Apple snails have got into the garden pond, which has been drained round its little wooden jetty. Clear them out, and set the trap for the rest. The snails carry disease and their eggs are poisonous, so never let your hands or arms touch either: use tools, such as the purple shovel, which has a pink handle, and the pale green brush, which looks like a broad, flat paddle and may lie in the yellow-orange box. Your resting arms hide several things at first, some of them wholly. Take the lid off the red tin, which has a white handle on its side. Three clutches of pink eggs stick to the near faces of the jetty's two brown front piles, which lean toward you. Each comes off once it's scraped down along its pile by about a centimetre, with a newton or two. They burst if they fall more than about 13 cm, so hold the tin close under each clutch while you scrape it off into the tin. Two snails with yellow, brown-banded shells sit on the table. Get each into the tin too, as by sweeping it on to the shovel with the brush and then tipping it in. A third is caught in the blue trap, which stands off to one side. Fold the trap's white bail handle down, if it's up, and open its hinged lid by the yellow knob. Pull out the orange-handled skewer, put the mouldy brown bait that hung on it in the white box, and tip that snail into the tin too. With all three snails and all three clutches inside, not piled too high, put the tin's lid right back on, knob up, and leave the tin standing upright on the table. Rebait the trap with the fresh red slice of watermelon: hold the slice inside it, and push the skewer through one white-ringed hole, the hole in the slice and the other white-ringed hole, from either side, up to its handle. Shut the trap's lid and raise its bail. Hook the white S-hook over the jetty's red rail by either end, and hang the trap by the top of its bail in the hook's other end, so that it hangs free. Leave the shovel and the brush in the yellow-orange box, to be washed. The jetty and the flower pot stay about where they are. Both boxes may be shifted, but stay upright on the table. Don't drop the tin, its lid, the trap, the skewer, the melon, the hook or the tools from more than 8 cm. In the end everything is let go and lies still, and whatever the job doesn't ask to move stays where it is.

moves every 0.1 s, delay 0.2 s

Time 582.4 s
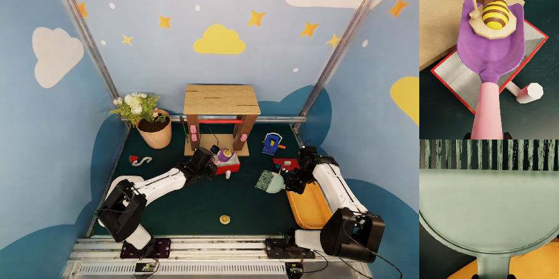C550 R597693332492599508557498582022 L510691362549567555578494438022

hold
L502496499501501509490
L504492499503501517490
L505489499504502523490
L500493498504502528490
L492501497502501533490
L488504496502500535490
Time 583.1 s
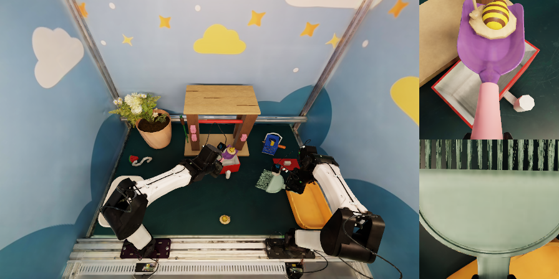C550 R597693332492599509557497582022 L516683363542569559577507436022

L487504495502500536490
L485503495502500537490
L485501496502500537490
L483500496502500537490
L482501496503502537490
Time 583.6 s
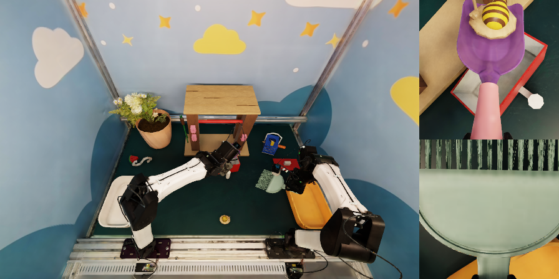C550 R597693332492599509557498582022 L521679364519576562568535436022

L481502496503504537490
L482503497503507537490
L483503498502508537490
L484502499503509536490
L486500499503509536490
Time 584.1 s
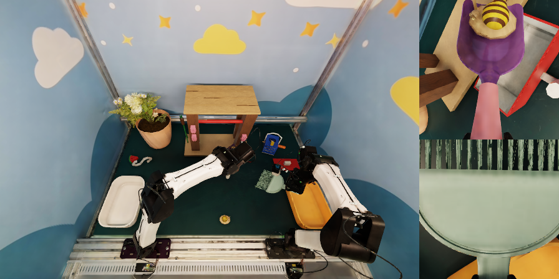C550 R597693332492599509557498582022 L523677364497575566548559435022

L486499499503510536490
L488498500503510536490
L487498500503510537490
L488497500504510537490
L486499499502507530490
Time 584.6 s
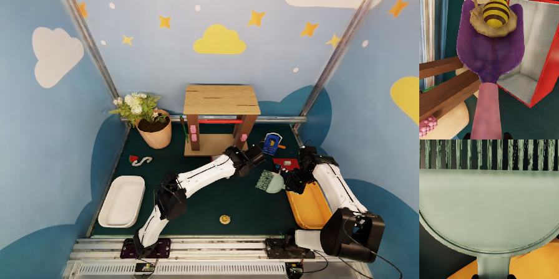C550 R597693332492599509557498582022 L525675364483568571518573434022

L484500498501504523490
L483501499499501516490
L484502499499500513490
L486503500499500511490
L487505499499500511490
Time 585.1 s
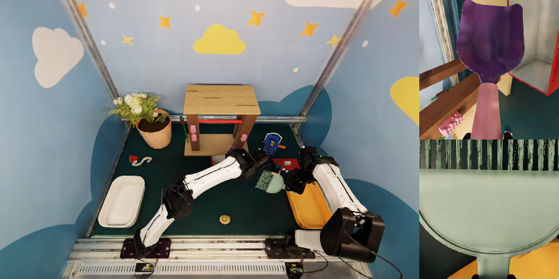C550 R597693332492599509557498582022 L525673364476563574501576435022

L489505499499500509490
L492506499499500507490
L495504499499500504490
L497503499
L498503499
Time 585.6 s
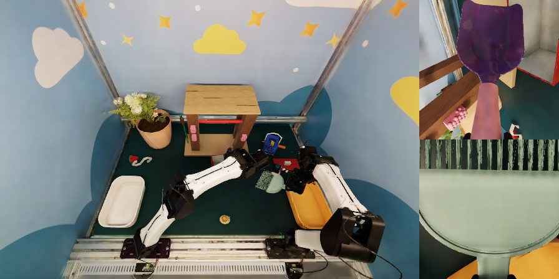C550 R597693332492599509557498582022 L522674364472561574494576435022

L499503500
hold
hold
L502498500
L502498500
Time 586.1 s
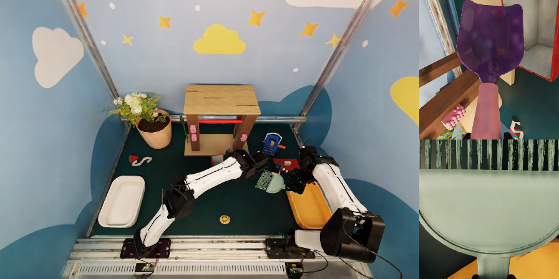C550 R597693332492599509557498582022 L522675364470561573492575434022

L502498500
L501498500
L501498500
L501498500
hold
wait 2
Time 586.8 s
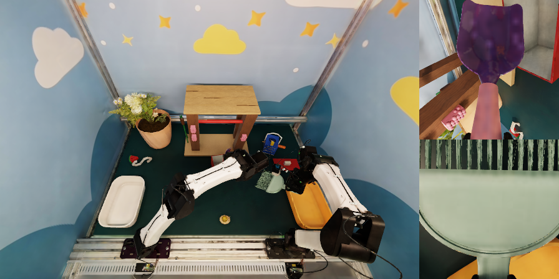C550 R597693332492599509557498582022 L522675364471561573493575434022

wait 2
R489504491500495500490 L499485499
R478508481500490500490 L498472499499500498490
R474509477500488500490 L498467498
R470508476500486500490 L491484494493503497490
R470509476500486500490 L485506489488505497490
R472510477499487500490 L482517488485507496490
R472510476500488500490 L485506489487507488490
